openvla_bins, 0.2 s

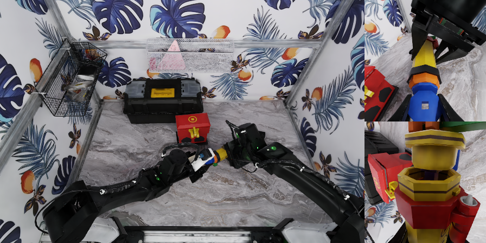R 176 121 812, -34 10 94, 33 94 2, 41. L 97 151 780, 80 -17 57, 45 81 -38, 36. Camera 900, 0 -63 -78

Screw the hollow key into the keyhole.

127 129 128 127 128 129 0 128 129 128 126 128 128 129
